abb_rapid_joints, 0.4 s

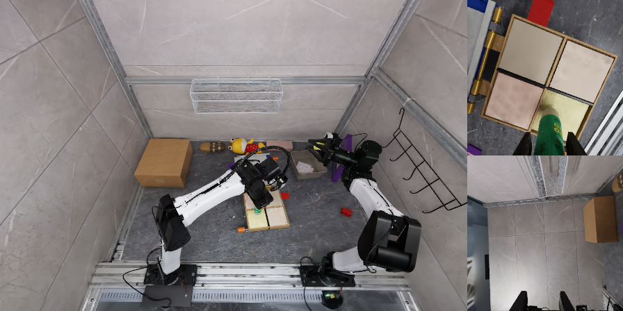R joints -14 85 58 37 -75 105, 388 -238 355, 48 88 4, -7 9 -99, 27. L joints -57 108 107 -72 3 6, 225 -52 209, 13 -28 -95, -89 -46 1, 29. Camera -122 54 892, 65 1 -76, 1 -100 0
T_ROB_R: MoveAbsJ [-14.4,85.2,58.2,36.8,-75.4,105.1], vmax, fine, tool0;
T_ROB_R: g_MoveTo 26.9;
T_ROB_L: MoveAbsJ [-56.6,107.7,107.5,-71.8,2.7,5.6], vmax, fine, tool0;
T_ROB_L: g_MoveTo 29.2;

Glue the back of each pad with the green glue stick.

T_ROB_R: g_MoveTo 0.0;
T_ROB_L: MoveAbsJ [-48.3,112.5,112.4,-72.7,5.4,14.3], vmax, fine, tool0;
T_ROB_L: g_MoveTo 0.0;
